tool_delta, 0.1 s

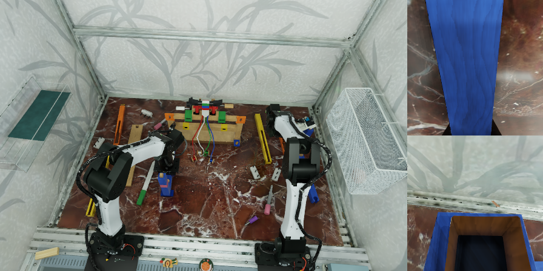R 442 869 589, 86 51 4, 6 -3 -100, 49. L -146 952 455, 1 100 -2, 100 -1 -4, 27. Camera 967, 0 82 57, 100 0 0

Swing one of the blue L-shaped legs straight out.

R507501497501501503501 L502494500501501501473
